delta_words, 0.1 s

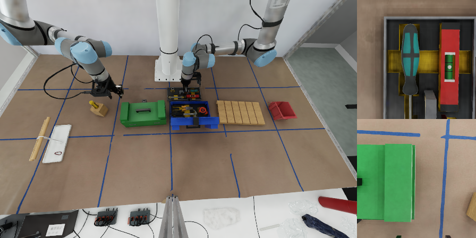R -360 637 438, 0 100 0, -99 0 -11, 59. L 87 767 599, 0 100 0, 6 0 -100, 31. Camera 807, 5 91 42, 100 -5 0

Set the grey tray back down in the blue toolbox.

R left 100 up 21 near 14 ccw 1 tipright 1 close 1 L open 1
